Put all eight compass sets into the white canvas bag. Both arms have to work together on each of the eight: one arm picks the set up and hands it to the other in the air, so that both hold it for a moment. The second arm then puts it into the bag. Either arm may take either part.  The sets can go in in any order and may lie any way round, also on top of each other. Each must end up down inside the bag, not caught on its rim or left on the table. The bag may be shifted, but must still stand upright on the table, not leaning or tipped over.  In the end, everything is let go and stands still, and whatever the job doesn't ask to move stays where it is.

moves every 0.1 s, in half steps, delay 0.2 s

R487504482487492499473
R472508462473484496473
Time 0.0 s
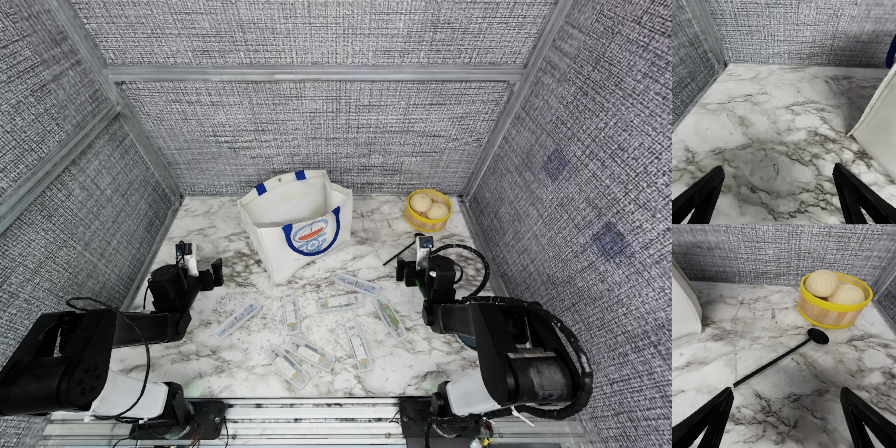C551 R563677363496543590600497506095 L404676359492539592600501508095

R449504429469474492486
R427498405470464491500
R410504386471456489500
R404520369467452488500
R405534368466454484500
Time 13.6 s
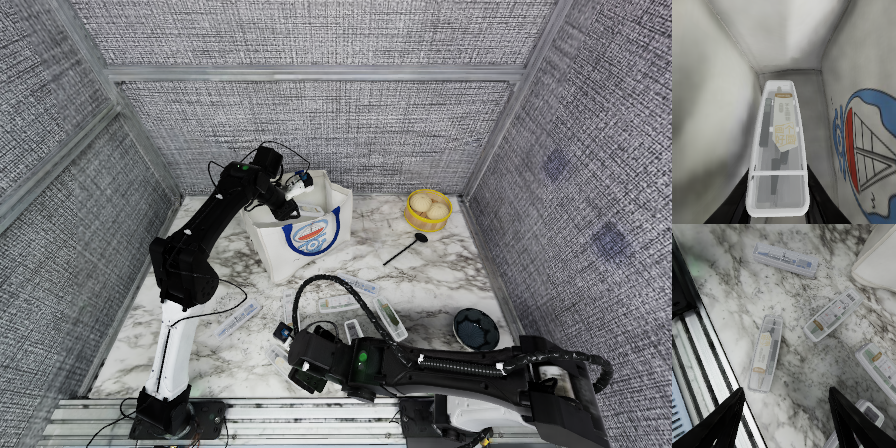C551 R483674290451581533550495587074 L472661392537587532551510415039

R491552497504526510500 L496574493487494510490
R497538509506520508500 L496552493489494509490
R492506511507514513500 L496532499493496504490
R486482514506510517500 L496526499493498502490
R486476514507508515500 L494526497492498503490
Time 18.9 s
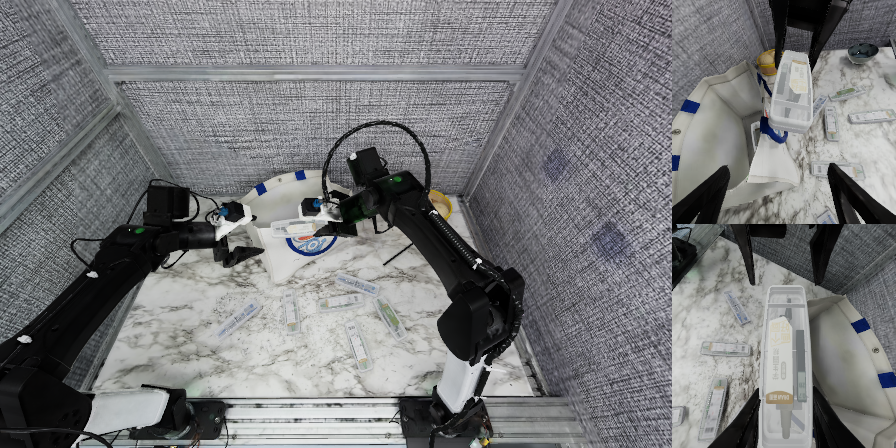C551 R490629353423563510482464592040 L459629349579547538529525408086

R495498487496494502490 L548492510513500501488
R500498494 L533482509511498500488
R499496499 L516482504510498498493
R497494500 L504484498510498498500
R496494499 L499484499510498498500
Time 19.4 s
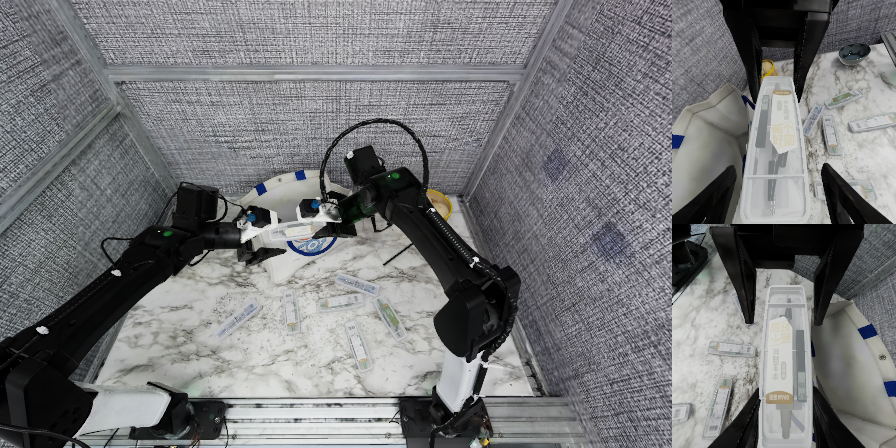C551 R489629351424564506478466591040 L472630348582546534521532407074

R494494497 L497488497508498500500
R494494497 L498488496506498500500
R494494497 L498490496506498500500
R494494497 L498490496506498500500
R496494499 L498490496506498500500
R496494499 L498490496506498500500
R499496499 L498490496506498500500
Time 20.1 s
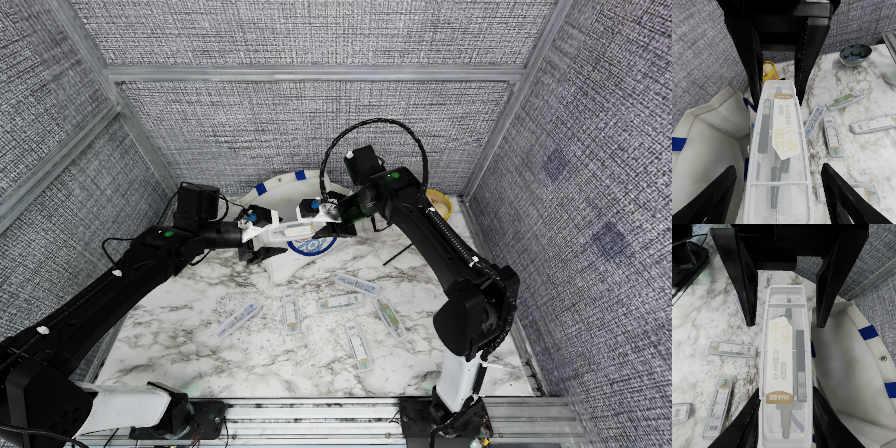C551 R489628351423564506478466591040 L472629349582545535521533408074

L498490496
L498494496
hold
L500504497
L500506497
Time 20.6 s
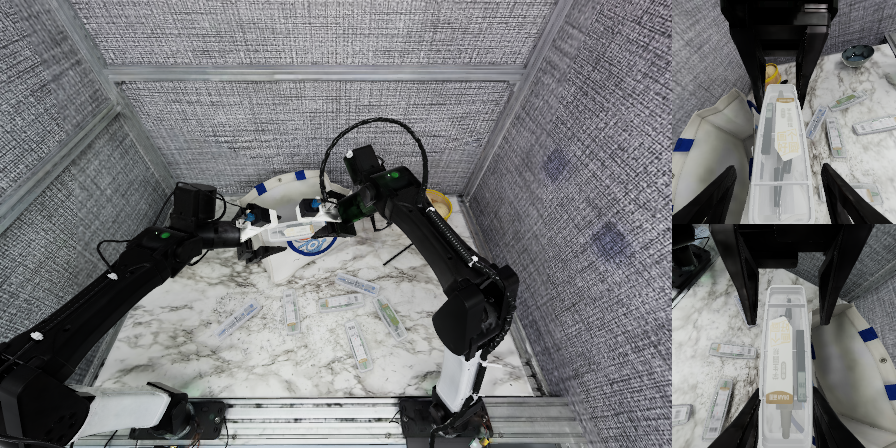C551 R489628351423564505477466591040 L472627348582544537522535409074

L500504497
L500506497
L501504499
L500504497
L501504499
L501504499
L501504499
L500504497500500500460
L500504497500500500460
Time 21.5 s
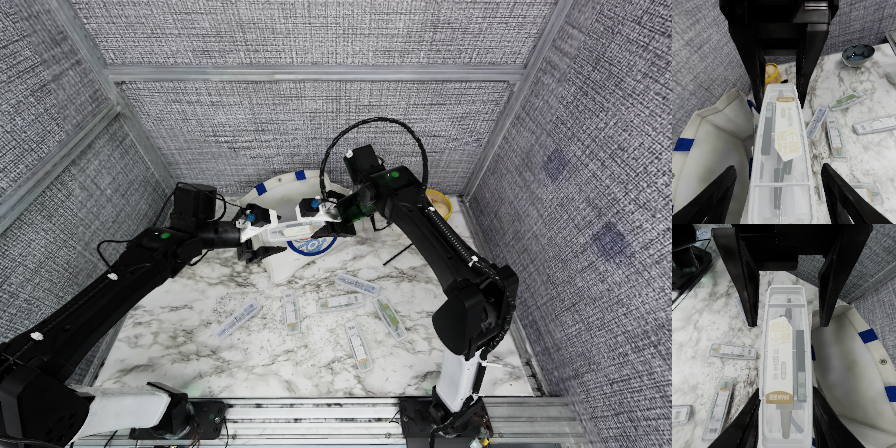C551 R489628351423563504477466591040 L472628348582544537522535409074

L500504497500500500460
L500502500500500500460
L500502500500500500461
L500502500500500500461
hold
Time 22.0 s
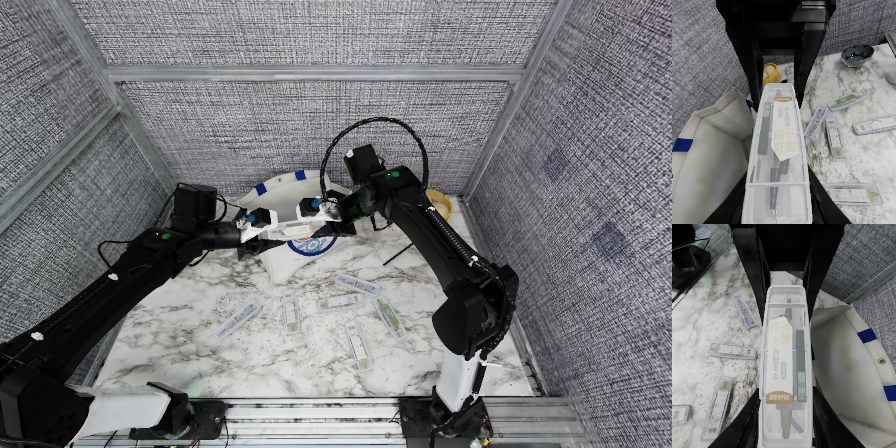C551 R489628351423563505477466591040 L472628348582544537522535409040

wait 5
R499500499500502500527
R499500499500502500527
R500500500500502500524
hold
hold
hold
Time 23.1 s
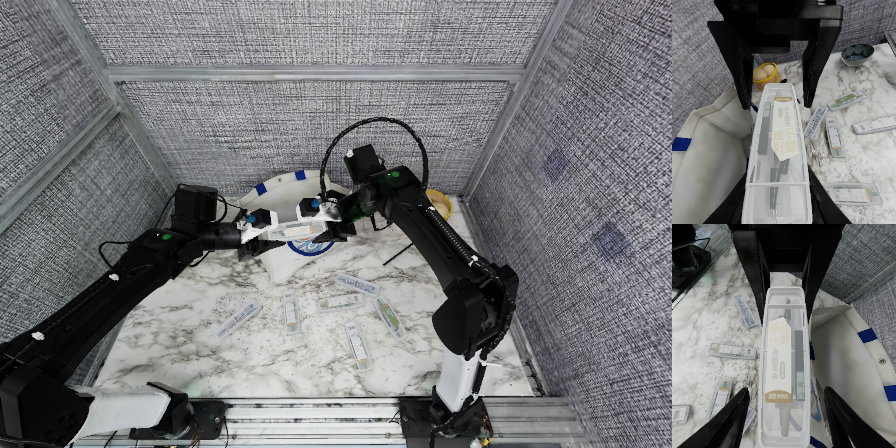C551 R489628351423563505477466591066 L472629348582544537522535409040

R524504487496494499508 L480496478494506497490
R549506475491488497508 L461496457490510496490
R584498519500500500505 L422476483480486489490
R606488571510514504500 L390458519473462485490
R626508557507542501500 L414474573452440484490
R633538520497564497500 L450494610435428482490
R621578452482578496500 L493528620425438495490
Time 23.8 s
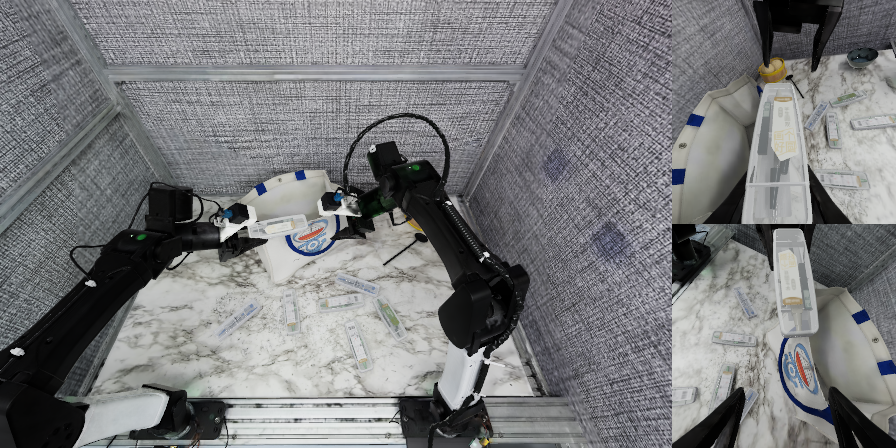C551 R503628357423563509483466592074 L459625349579544543534527410040

R605574428483588498500 L507562617418446507490
R596576426484596499500 L525582607433472530490
R596584434482602499500 L536592598446494545490
R599594440477606498500 L549600594467508549490
R602600437477608498500 L554610591478514549490
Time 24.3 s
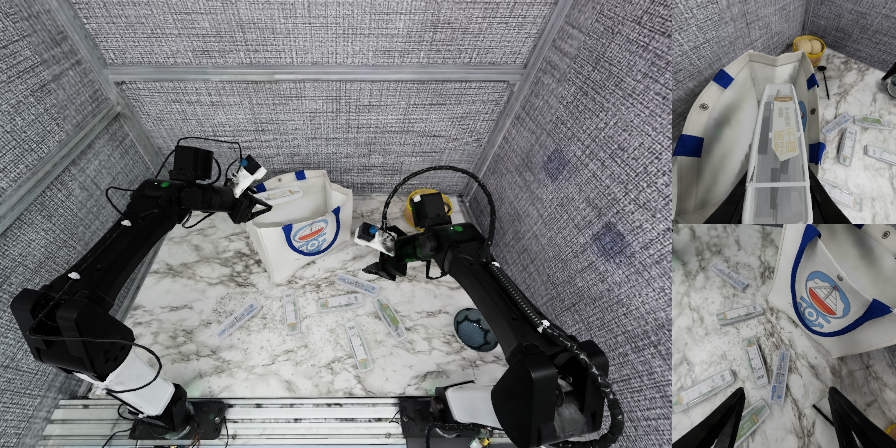C551 R525646340434569530526483595074 L460629375564562545560497420040

R596596437483604498500 L545624566484508540490
R593592437486600497500 L535626553487502531490
R577588452494584500500 L516640521479492524490
R564588465499572501500 L510636515481484517490
R546590478499552501500 L504624498480482512490
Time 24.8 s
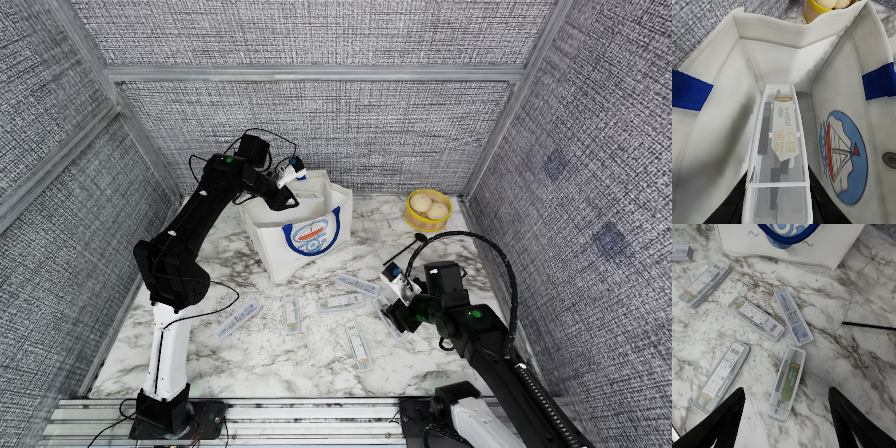C551 R540667321459577550575496567074 L473649394550579535556502417040

R532584487500538500500 L504612493483480509490
R522572494497524497500 L501580490486484506490
R517560494497516497500 L501548493492486503490
R509520508504508498500 L499520504497492500490
R503494517508502500500 L497518506
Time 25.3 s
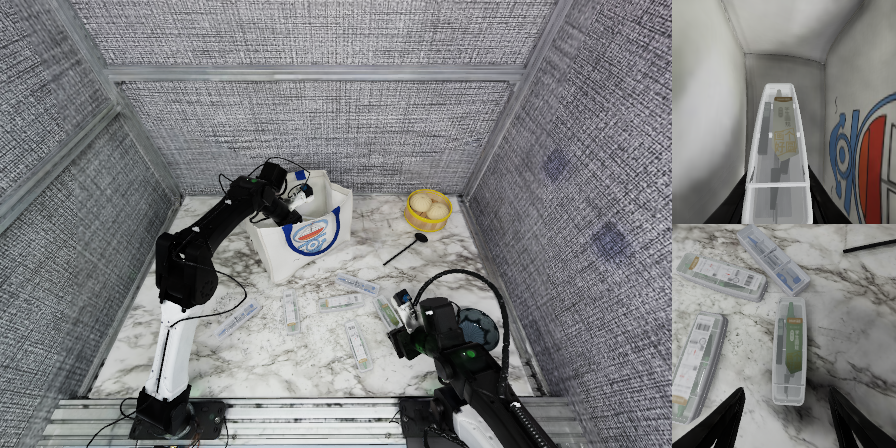C551 R546686312471581551588502547074 L473672391540588526562495422040

R502484518511502500500 L497510506
R502486518511502500500 L497510503
R502486518510502498500 L494512500
R502486518510502498500 L496512499
R503486517510502498500 L494512497
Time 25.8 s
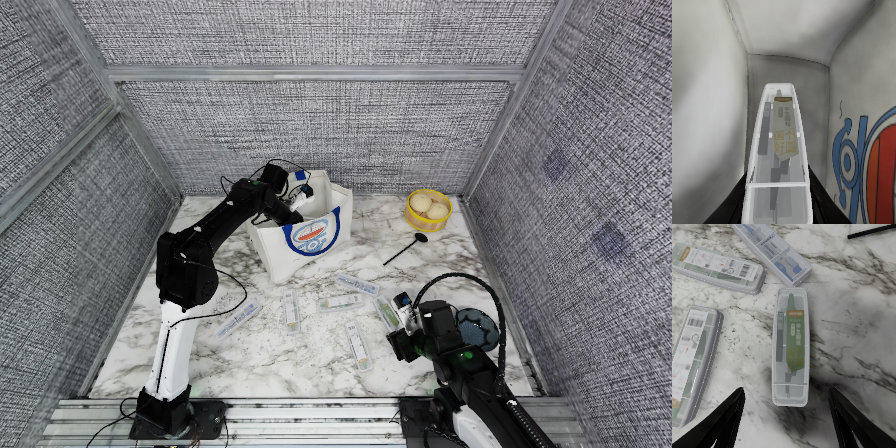C551 R546688311471581551589503546074 L474673392540587528564496423040

R503486517510502498500 L496512499
R503486517510502498500 L494512497
R502486516510502498500 L494512497
R503486517510502498500 L494512497
R503486517510502498500 L494512497
R503486517510502498500 L494512497
R502486516510502498500 L494512497
R503486517510502498500 L494512497
R502488535521506498500 L494512497496498502514
R501490551530508498500 L494514497496498502514
R501502551530508498500 L494512497496498502513
R504516542523508497500 L494514497
R505522532517508497500 L494514497494498500500
R503524528514506497500 L494514497494498500500
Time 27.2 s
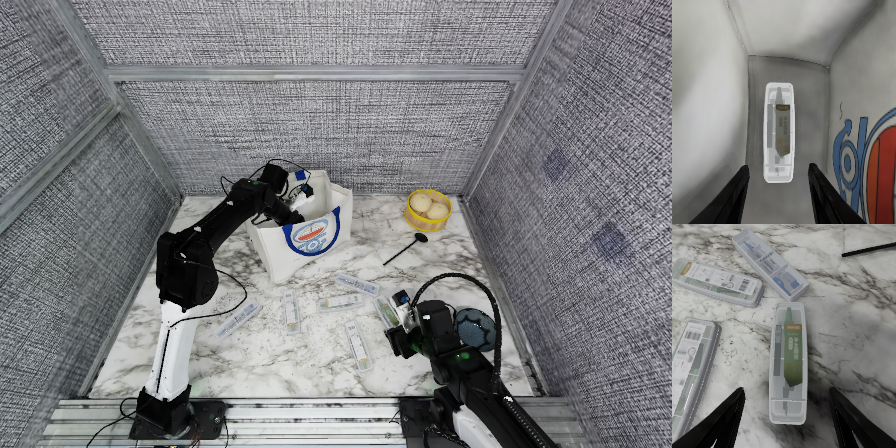C551 R545689315470577556589501546074 L474673392540587528564496423052

R507528518510506496500 L494514497
R511534508506506494500 L496514496
R514528503504506493477 L496514496
R513524498501506493477 L497512494
R515524493498506493460 L495498485493504502500
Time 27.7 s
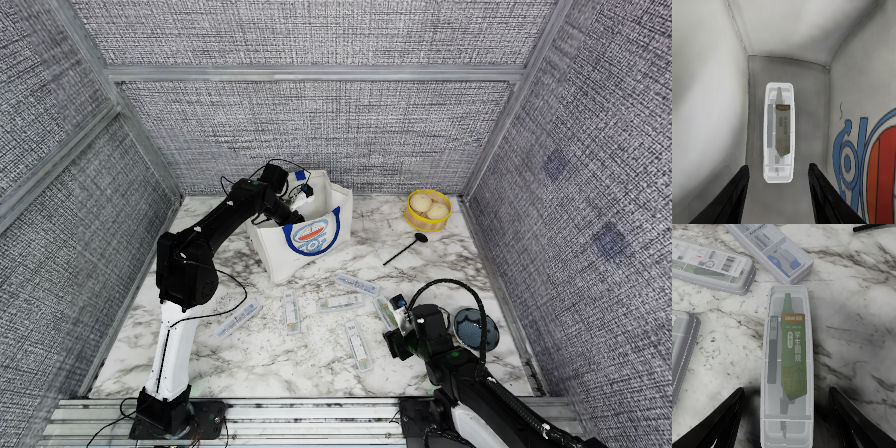C551 R545696316472578556589501545069 L474673392540587528564496423052

R515522490497506492460 L492482473490508502500
R522536468486504489460 L488458478493510502500
R527548448474504486460 L487432488499512499500
R520504461484500488460 L487412496506512494500
R512460476494496492490 L484414493505512491500
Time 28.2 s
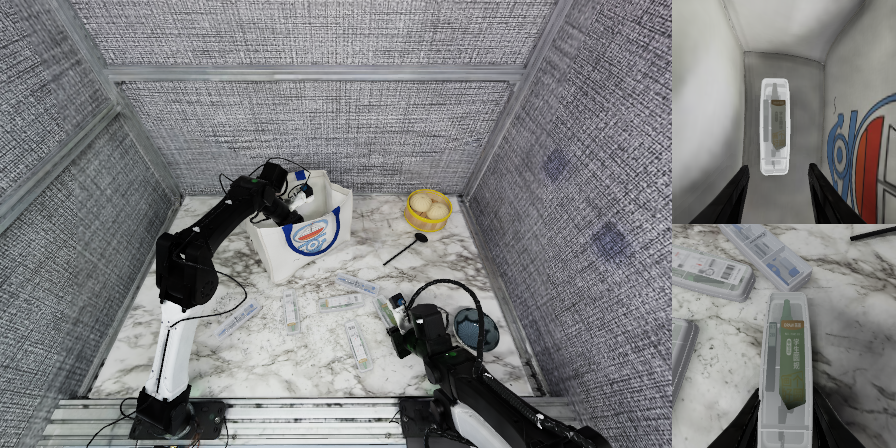C551 R545697317471577557589500545041 L473670390540588526563495422052

R490412493506482494490 L486414492507512487500
R462368522521468498490 L490402493511512483500
R432354545528450499490 L494386494519512474500
R411362550528436497490 L494370494526510467500
R398388552528426494490 L481366462527508463500
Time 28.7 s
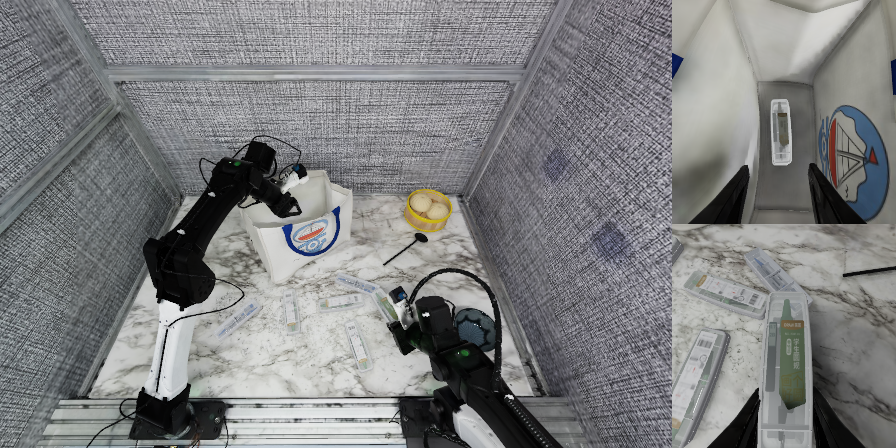C551 R542681318466574558585498552041 L472652393548582532559497419052

R389400555531420494490 L472360437529508458500
R391408553531416494490 L464374405535516461500
R391410550532412495490 L465386397543524464500
R395404549532410498490 L468420386549536475534
R399408542530410498490 L472444382555544483534
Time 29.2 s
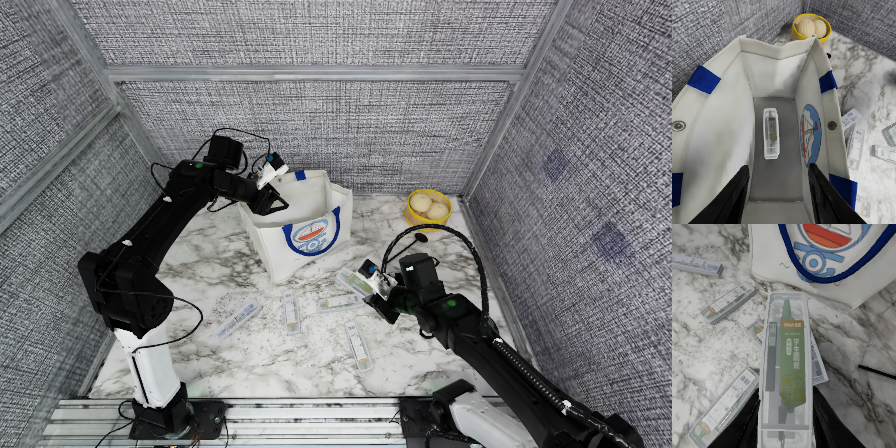C551 R523663328444570544554490584041 L466634380564567538555494417052

R406408540524412498490 L475466382558548492518
R412408537523416500490 L476476383564550497500
R416404541523424500490 L485480403562540501500
R419402541523432502490 L491486417560530504500
R428416528518448501490 L533500457538522503500
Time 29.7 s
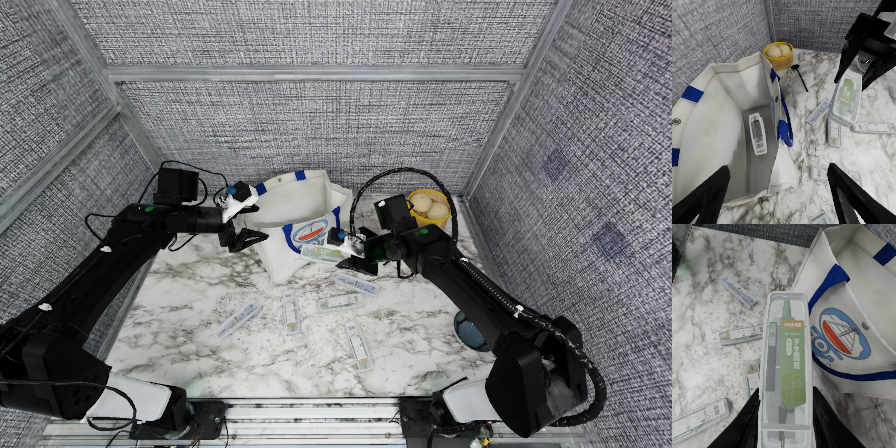C551 R504643343427565521506476597041 L458629355577551539537514408085

R437430517514460500490 L568514493520514505500
R456460494507472498490 L582512515510512504500
R469476487503482497490 L575512517504506501500
R485496483497490497490 L546502519503500500488
R491502489497494497490 L533490515504498498488
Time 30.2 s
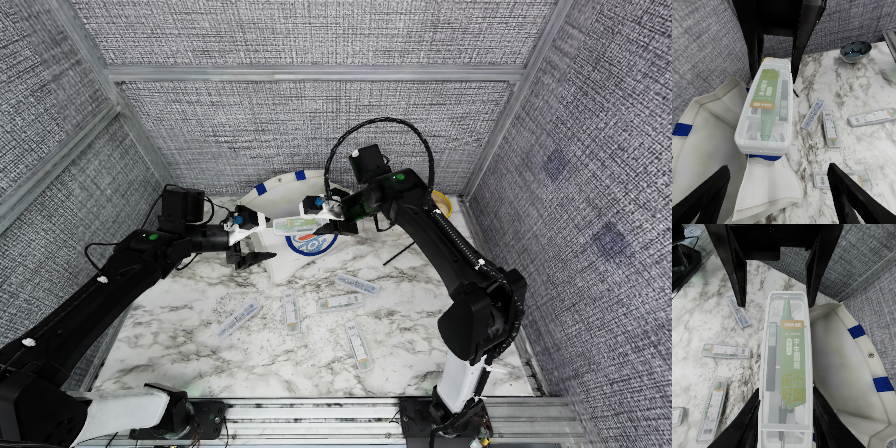C551 R490626352421561509481463591041 L467630347581546536523532408085

R500510497497498497490 L519482507507500498493
R504516501496500496490 L510476501507502498500
R503514503 L504478501507502498500
R503512503 L503480500507500498500
R500510503 L503480500507500498500
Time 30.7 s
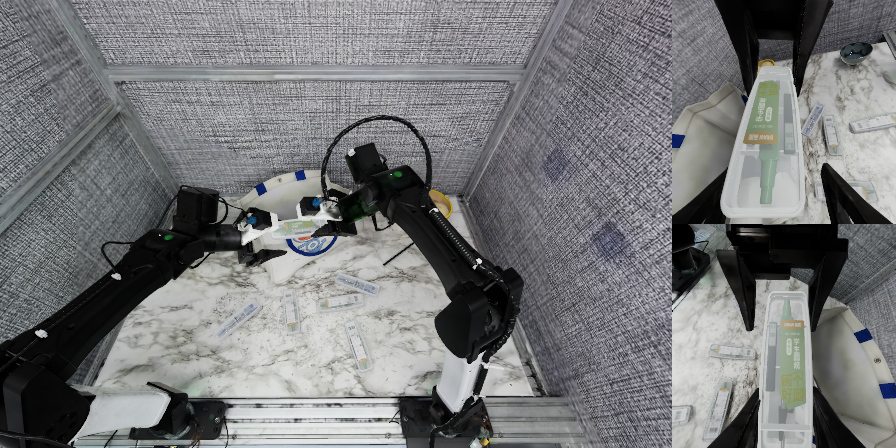C551 R489626351422563506478465591041 L472631348581546536522533408074

R500508503 L503480500507502498500
R499508504 L503480500
R499508504 L503482500
R499508504 L503482500
R499506504 L503482500
R499506504 L503482500
R500506503 L503480500
R500502503 L503482500
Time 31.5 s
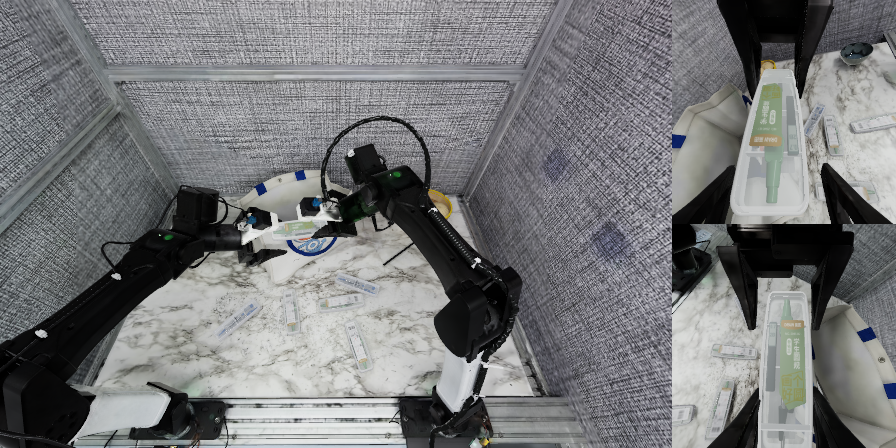C551 R489627350423563505478466592041 L472630348582546536522533408074

L503484500
L501486499
L501486499
L501486499
L501486499
L501486499
L501488499
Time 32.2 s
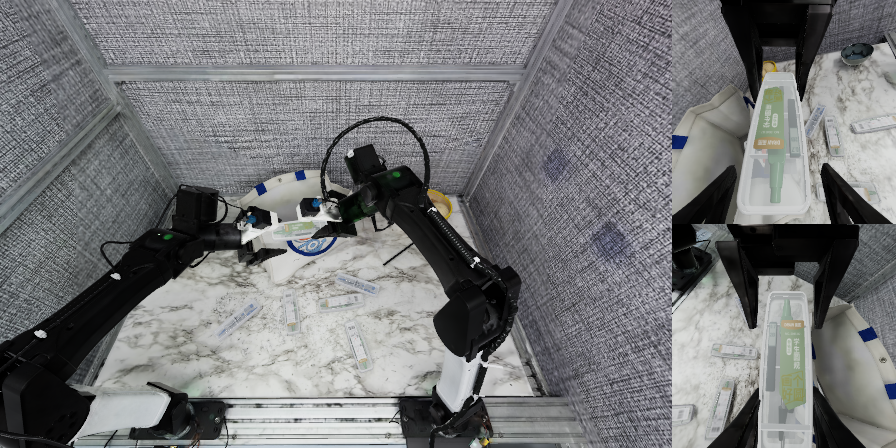C551 R489627351423563505478466592041 L472630348582545536522533408074

L503492497
L503496497
hold
hold
hold
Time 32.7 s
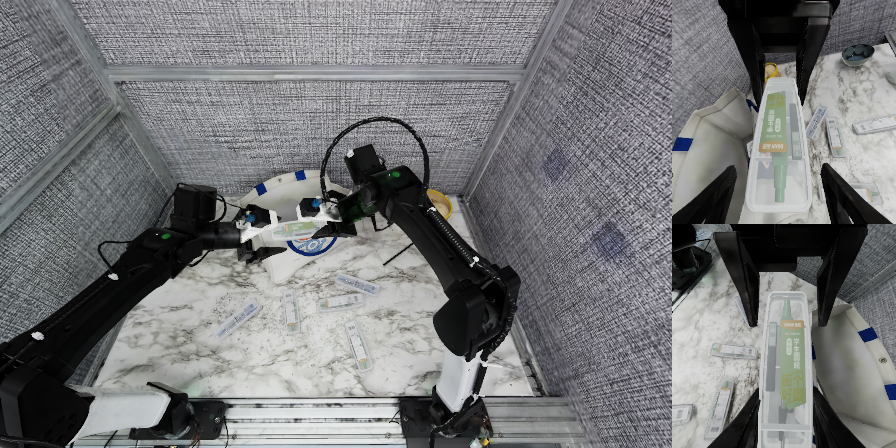C551 R489628351423563505478466591041 L472628348582544537522535409074

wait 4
L500500500500500500460
L500500500500500500460
L500500500500500500460
L499500499500500500461
L500500500500500500461
L500500500500500500461
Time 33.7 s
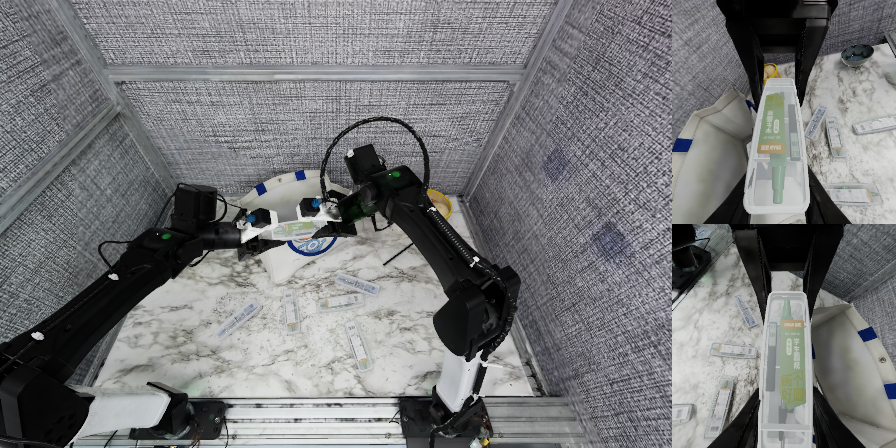C551 R489628351423564505478466591041 L472628348582544536522535409039

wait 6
R500500500500500500527
R500500500500500500527
R500500500500500500524
hold
hold
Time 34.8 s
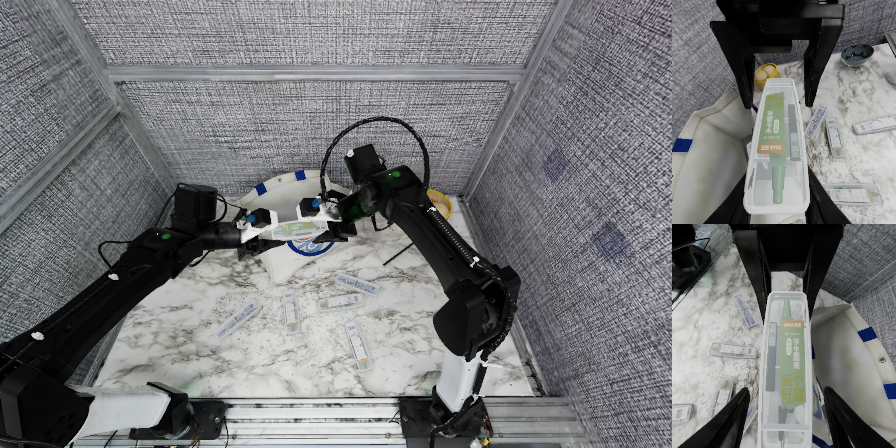C551 R489627351423564505478466591066 L472628348582544536522535409039

hold
R524502487497494500508 L481502476493506499490
R549502475493486499508 L465502453489512497490
R592512502489502492505 L425484478484490493490
R624520533484518488500 L389470515479464491490
R632542507471546472500 L400486573457438490490
R627564469457566459500 L430506613436424486490
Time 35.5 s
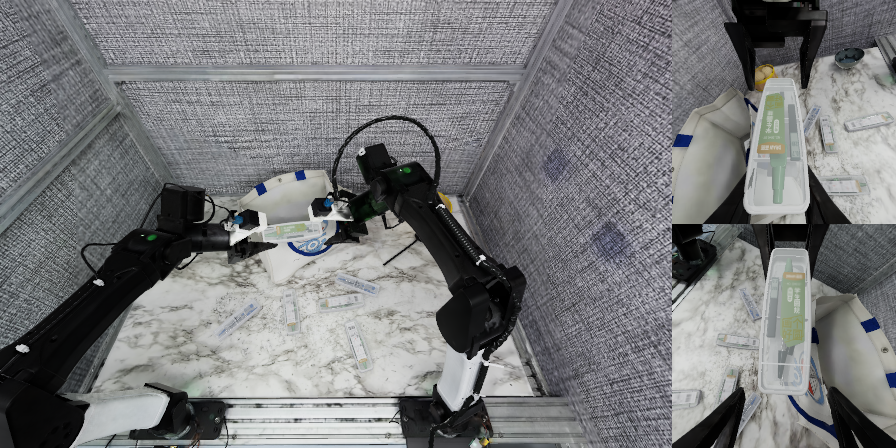C551 R498628352425566505478468592074 L466625345582544537523533409039

R583580422451578453500 L473538621425432495490
R549566406457586453500 L491570616417440506490
R533562405471598458500 L514592604428466528490
R532568414481608462500 L528600596442488544490
R541576417494620475500 L540608600461504549490
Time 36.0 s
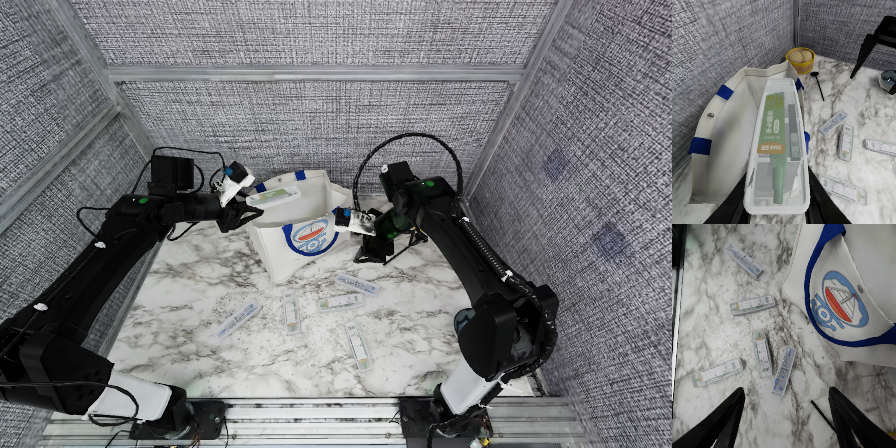C551 R516641343448584511510494599074 L457623367568554549555506417039

R539572424507628484500 L546618599474514550490
R538568423521628501500 L541632581483510544490
R535562429533628512500 L533638567485502539490
R530560431540620530500 L516654532478490532490
R523554436546610544500 L509656522478480523490
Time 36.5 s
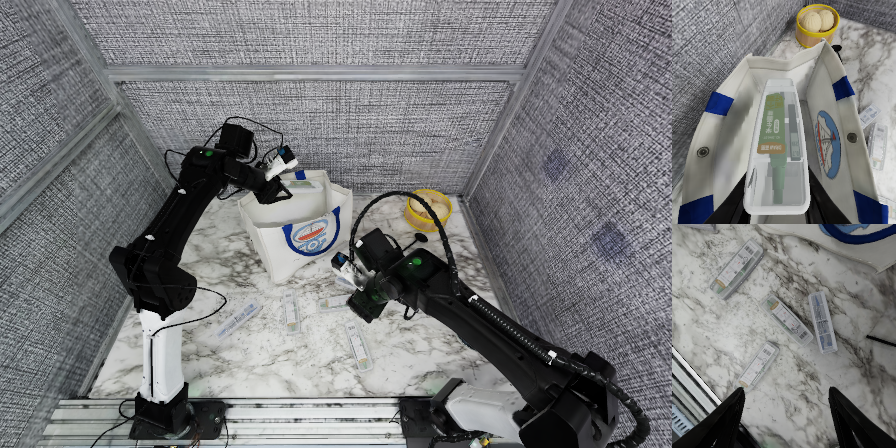C551 R520659318476593528564493576074 L470636391555574539550507414039

R509562442542588549500 L497640503478478517490
R495568445538568550500 L493618499480476512490
R499580463526548533500 L490578499489478509490
R508590474517536519500 L491552497493482507490
R517570497512528511500 L492526500497486503490
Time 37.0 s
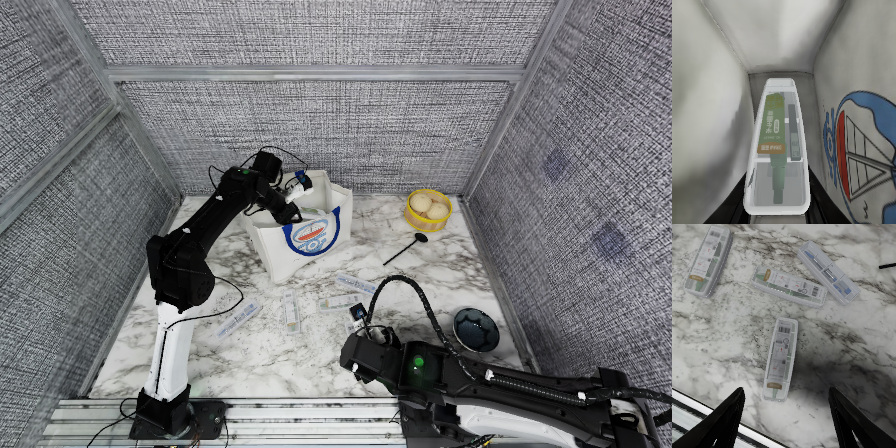C551 R521676297480583553590494544074 L473663391543585529554501416039

R517552502509520505500 L492506500500490503490
R502516507506512511500 L490504504500492500490
R485490510506508517500 L487512505499496501490
R487486510506506514500 L487512502
R495488509506504511500 L489512500
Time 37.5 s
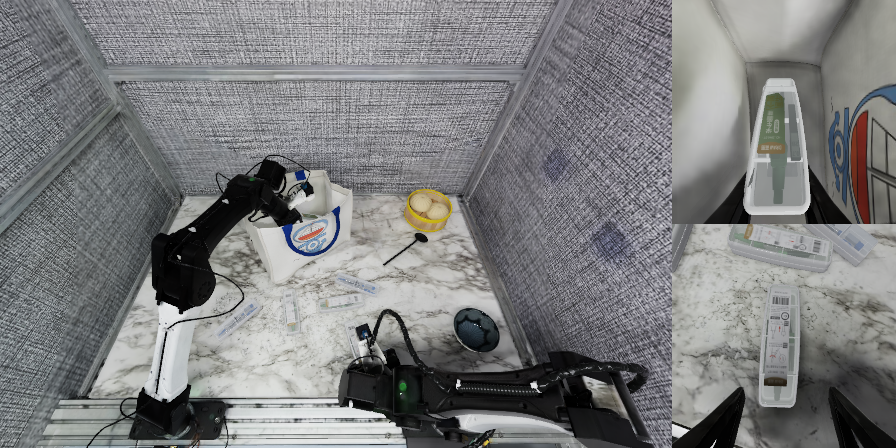C551 R523689293484582555594495534074 L473668391541587529558500418039

R496490507506504508500 L489512500496496502490
R499490507504504507500 L487512499496496502490
R502494507504504504500 L487512499496496502490
R502494507504504504500 L489512500
R500494506504504504500 L489512500
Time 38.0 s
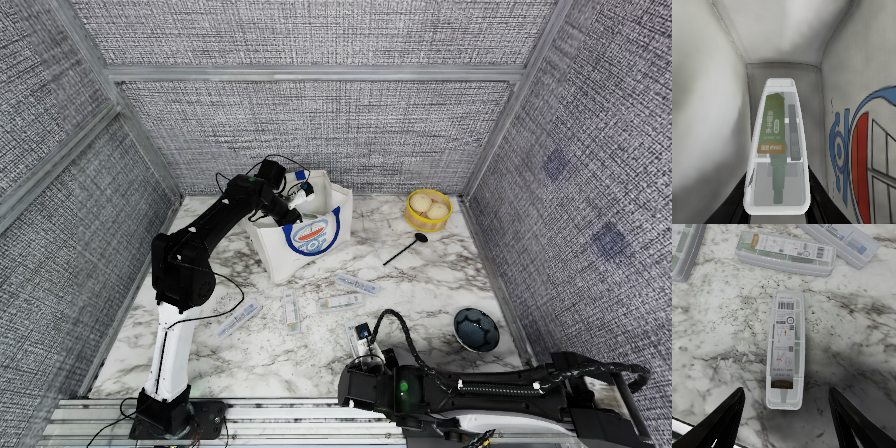C551 R522688293482581556594498533074 L473668391541587529558500418039

R500494506504504504500 L489512500
R500494506504504504500 L489512500
R502494507504504504500 L490512499
R502494507504504504500 L491512497
R502494507504504504500 L491512497
R500494506504502504500 L491512497
R500494506504502504500 L491512497
R500494506504502504500 L491512497
R502494507506502503500 L491512497
R502494507506502503500 L491512497
R503496506506502503500 L493512499
R503496506 L493508499
R504496507 L494506500
R504498507 L496506499
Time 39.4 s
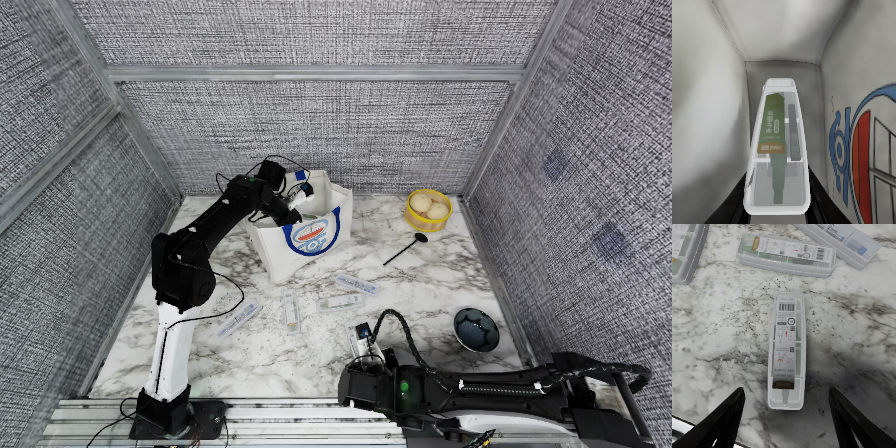C551 R521688293481581556594499533074 L473669391541587528558500418039

R504498507 L496506499
R504498507 L496506499
R506498506 L496506499
R506498506 L496506499
R506498506 L496506499
R506498506 L497506500
R506498506 L499506499
R506500506 L499504499
R506500506 L497504500
R506500506
R507500504
R503512511507504501500 L499502501500498500514
R499524518510508504500 L499502501500498500514
R498536517509506503500 L500502500500500500513
